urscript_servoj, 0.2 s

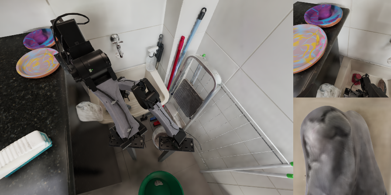R joints 51 145 111 -59 -23 -58, 231 251 168, -36 21 -91, 90 34 -27, 54. L joints 42 73 130 -85 0 -1, 183 314 707, 65 59 -49, 67 -74 0, 69. Camera -182 39 1055, 51 1 -86, 6 -100 2
servoj([0.8938, 2.5244, 1.9317, -1.0345, -0.4074, -1.0119]) # right
rq_move(106) # right
servoj([0.7311, 1.2762, 2.2638, -1.4869, 0.0056, -0.0097]) # left
rq_move(64) # left

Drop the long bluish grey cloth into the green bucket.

servoj([0.8877, 2.4735, 1.9398, -1.0987, -0.4005, -1.0191]) # right
rq_move(119) # right
rq_move(63) # left
